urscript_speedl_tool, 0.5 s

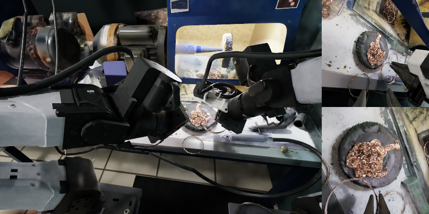R 136 380 327, -25 84 49, 52 -31 80, 5. L 20 322 281, 49 65 58, 76 -65 10, 26. Camera 430, -6 70 71, 100 9 0

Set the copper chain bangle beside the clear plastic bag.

speedl(in_tool([0.017, -0.026, 0.003, 0.01, -0.07, 0.08]), a=5) # right
rq_move(248) # right
speedl(in_tool([-0.004, -0.001, 0.012, 0.03, 0.01, -0.02]), a=5) # left
rq_move(186) # left
